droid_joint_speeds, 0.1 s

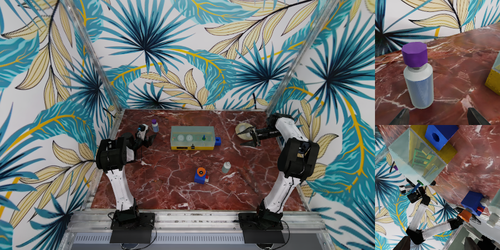R joints -13 114 94 -83 -58 28, 367 -246 172, 7 85 -51, -74 -30 -60, 55. L joints 12 122 46 59 44 12, 481 279 63, 81 -55 -21, -56 -83 0, 59. Camera -106 55 889, 62 -1 -78, 0 -100 1

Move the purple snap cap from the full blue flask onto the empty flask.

[0.00, 0.00, 0.00, 0.00, 0.00, 0.00, 0.40, 0.01, 0.10, 0.06, 0.05, -0.04, -0.07, 0.35]
